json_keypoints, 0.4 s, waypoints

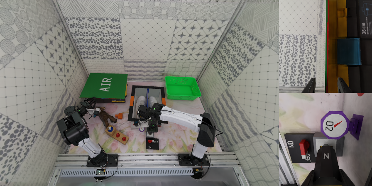R 169 -19 124, 0 0 -100, 100 -7 0, 36. L 371 403 183, 85 -53 1, 1 0 -100, 35. Camera -132 80 886, 63 -2 -77, -1 -100 2
{"right": {"points": [168.8, -19.1, 243.7, 140.8, -17.0, 123.7, 196.7, -21.1, 123.7]}, "left": {"points": [270.0, 466.7, 182.1, 371.7, 402.6, 155.6, 371.2, 402.7, 210.5]}}

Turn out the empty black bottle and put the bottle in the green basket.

{"right": {"points": [170.4, -18.2, 259.6, 159.5, -17.4, 139.7, 179.5, -18.7, 139.5]}, "left": {"points": [270.1, 466.8, 182.3, 371.8, 402.6, 155.7, 371.3, 402.8, 210.8]}}
